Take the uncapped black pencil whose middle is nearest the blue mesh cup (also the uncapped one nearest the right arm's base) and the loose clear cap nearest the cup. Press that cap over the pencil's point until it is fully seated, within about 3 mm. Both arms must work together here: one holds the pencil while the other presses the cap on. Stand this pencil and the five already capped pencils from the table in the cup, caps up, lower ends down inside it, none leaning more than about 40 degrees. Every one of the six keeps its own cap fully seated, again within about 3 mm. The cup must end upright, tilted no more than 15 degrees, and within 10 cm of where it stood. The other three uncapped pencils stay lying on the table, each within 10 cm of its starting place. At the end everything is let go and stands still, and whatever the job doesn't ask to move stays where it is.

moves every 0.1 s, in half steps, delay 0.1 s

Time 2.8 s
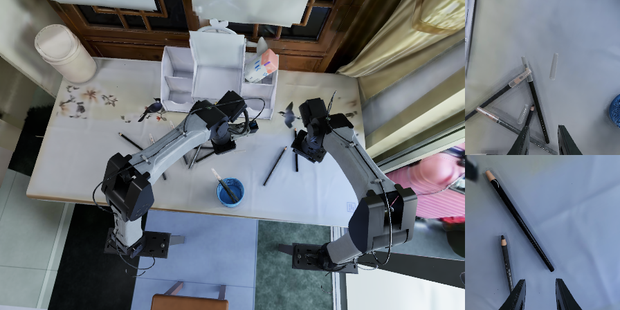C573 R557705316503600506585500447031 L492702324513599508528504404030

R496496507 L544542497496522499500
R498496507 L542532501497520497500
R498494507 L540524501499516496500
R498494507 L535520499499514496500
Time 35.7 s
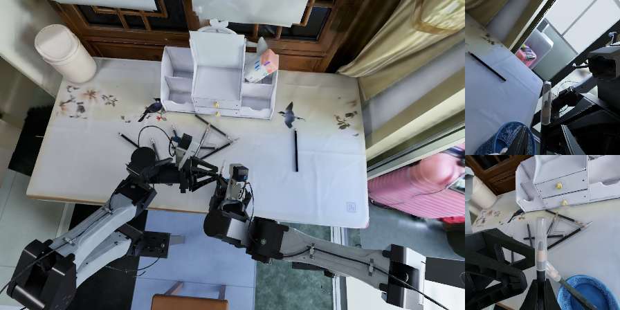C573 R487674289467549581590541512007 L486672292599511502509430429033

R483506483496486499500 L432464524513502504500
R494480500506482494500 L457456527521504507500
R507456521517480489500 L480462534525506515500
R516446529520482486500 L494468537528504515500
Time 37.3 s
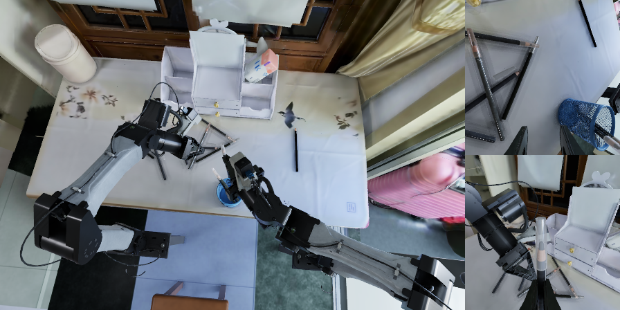C573 R491656299444513582582503557007 L471694317562578507570449450033

R506536497496496490500 L491524580500482547500
R507534499496498493500 L490524582500480547500
R507534499496500493500 L493530571502482537500
R508534500496500493500 L495532558505484528500
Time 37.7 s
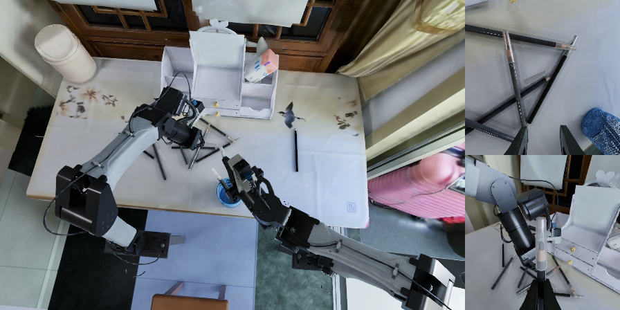C573 R491657298443514581582501558007 L469702326540591506583466456033

R507526499497500494500 L496528542505488520500
R506518500 L502518540507490513500
R503508500 L508510540508490509500
L511502540508492506500
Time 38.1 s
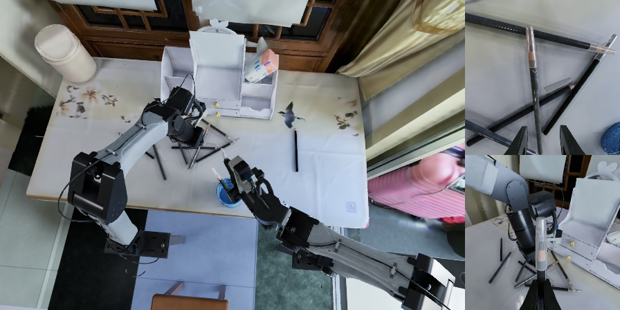C573 R492661298443517580581499558007 L466710329527596505589477460033

L511494534507492502500
L514492531508494500500
L514494529509494497500
L514500529509494497500
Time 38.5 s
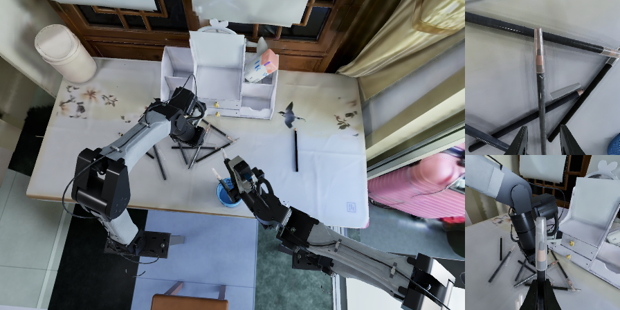C573 R492661298443517580581499558007 L466712331525597506589479460033

L514504523506494497500
L510508516504496499500
L508506511
L507504510
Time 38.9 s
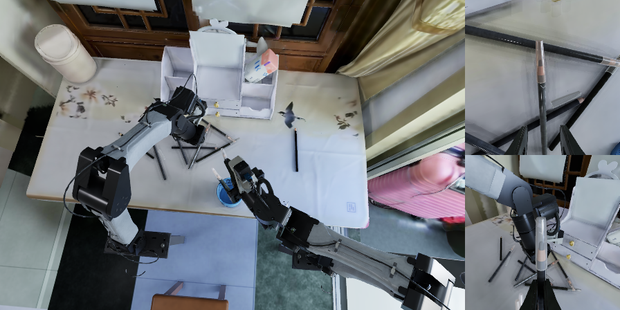C573 R492661298443517580581499558007 L467713332526596508589479460034

L507502510
L508500511
L508500511
L507500510
L507498510
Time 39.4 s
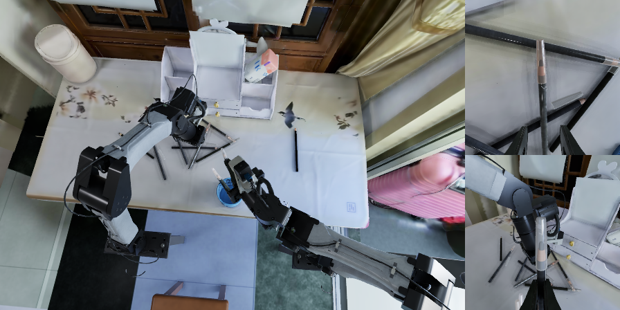C573 R492661298443517580581499558007 L467713333526596508589479460034

L507494510
L505494509
L505492509
L505492509
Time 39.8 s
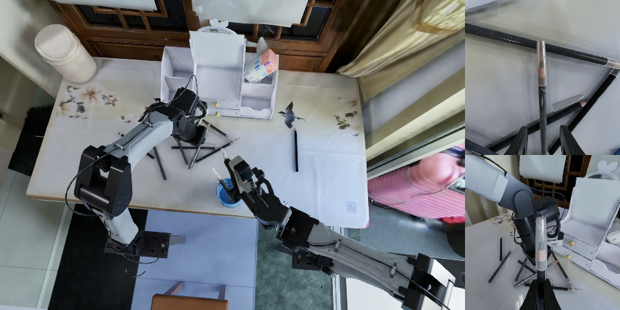C573 R492661298443517580581499558007 L467714333526596508590479462033

L504492507
L501496504
hold
hold
